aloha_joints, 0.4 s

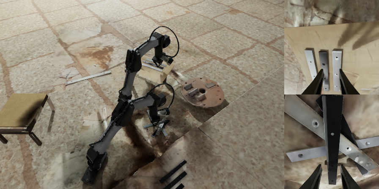R joints 61 141 120 -69 7 27, 250 175 21, 11 -6 -99, 54 -83 11, 41. L joints 63 111 120 -92 1 77, 172 565 230, 7 11 -99, -24 -96 -12, 34. Camera 408 -583 1112, -21 66 -72, 95 31 0
[1.101, 1.937, 2.093, -1.603, 0.012, 1.347, 0.36, 1.065, 2.455, 2.095, -1.207, 0.123, 0.478, 0.44]

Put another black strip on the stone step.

[1.101, 1.855, 2.131, -1.637, 0.013, 1.346, 0.36, 1.058, 2.461, 2.086, -1.188, 0.125, 0.466, 0.45]
